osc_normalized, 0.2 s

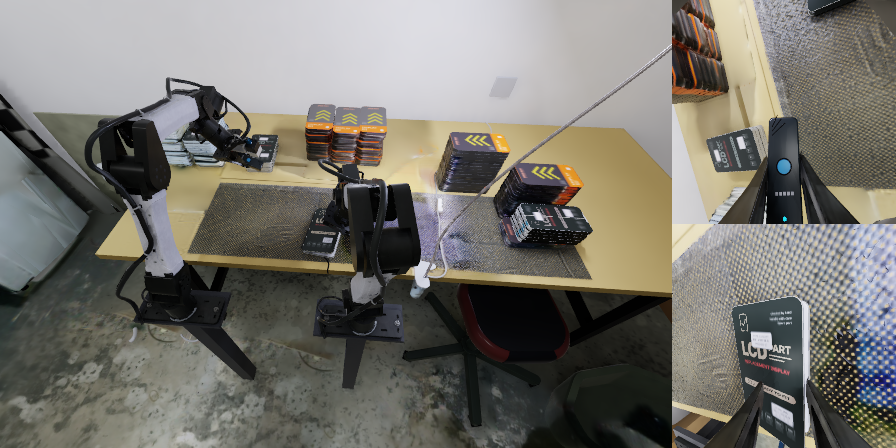R 271 -142 44, 31 28 -91, -20 -92 -35, 41. L 436 149 147, 22 -42 -88, -90 25 -35, 31. Camera -277 -185 737, 63 5 -78, 7 -100 0

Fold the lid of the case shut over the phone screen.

[-0.014, -0.048, -0.029, 0.017, 0.004, 0.003, 0.13, -0.064, -0.148, 0.007, 0.129, -0.056, -0.066, 0.48]
